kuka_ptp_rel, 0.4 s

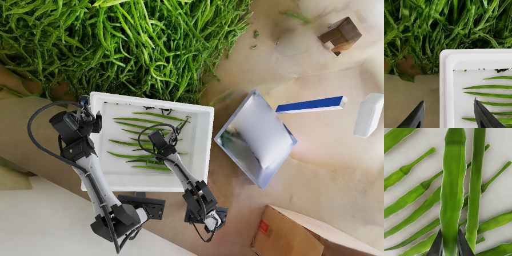R joints 46 141 89 -36 9 74, 322 122 83, 14 -8 -99, -48 -88 0, 15. L joints 43 116 88 -34 21 32, 396 462 284, 56 5 -83, 11 -99 1, 58. Camera 406 290 1189, 2 -27 -96, 21 -94 27

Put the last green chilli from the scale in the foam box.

R: PTP_REL {A1 0.12, A2 1.45, A3 -0.03, A4 1.63, A5 0.02, A6 0.07}
R: GRIP(17.3)
L: GRIP(58.0)
